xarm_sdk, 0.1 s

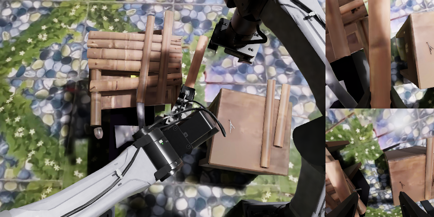R 420 -134 407, 8 -6 -100, -41 -91 2, 64. L 243 4 348, 44 -17 -88, -33 -94 1, 25. Camera 120 51 943, 28 -2 -96, -2 -100 1
right.set_servo_cartesian([419.8, -133.9, 407.2, 178.8, -5.5, -23.9])
right.set_gripper_position(594)
left.set_servo_cartesian([242.7, 4.1, 348.5, 179.2, -28.3, -19.0])
left.set_gripper_position(227)

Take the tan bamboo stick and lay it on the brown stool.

right.set_servo_cartesian([421.7, -134.2, 395.8, 179.4, -5.6, -23.9])
right.set_gripper_position(596)
left.set_servo_cartesian([214.4, -34.4, 346.2, 180.6, -29.9, -23.5])
left.set_gripper_position(0)
